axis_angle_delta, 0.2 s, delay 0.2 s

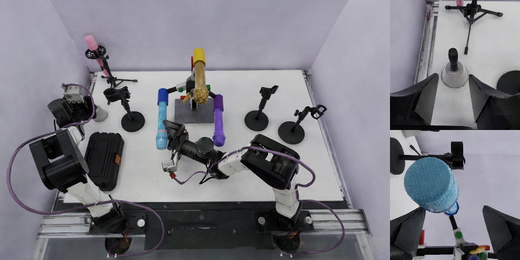R 303 123 184, 44 90 2, -7 1 100, 88. L 456 474 132, 94 2 -34, 2 -100 0, 50. Camera -157 12 948, 51 1 -86, -1 -100 -1

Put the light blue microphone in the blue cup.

right position: 2.1 1.0 -1.2; rotation: -0.93 -0.35 -0.12 5.4; gripper: 8.8
left gripper: 5.0
